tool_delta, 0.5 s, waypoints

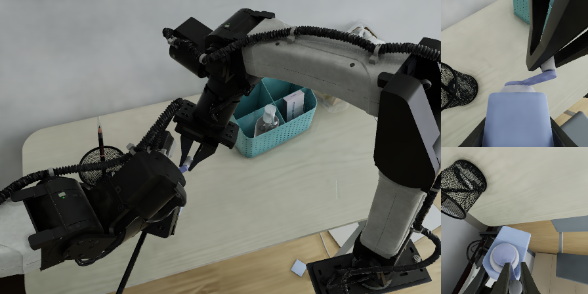R -51 572 330, -41 82 -39, 90 30 -31, 12. L -94 584 273, 20 79 58, 95 -2 -31, 57. Camera 739, 1 85 53, 100 -1 0

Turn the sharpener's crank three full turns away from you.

R508440526495495505498 L494495501504497501459
